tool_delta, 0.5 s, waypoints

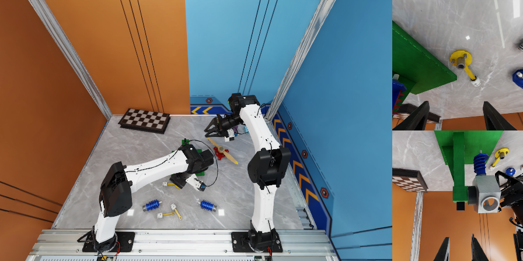R 47 555 450, -80 59 -6, 6 -2 -100, 27. L -85 698 300, -33 93 19, -51 0 -86, 68. Camera 796, -1 77 64, 100 1 0

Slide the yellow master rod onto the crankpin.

R500500500500500500499 L501503504496499499501
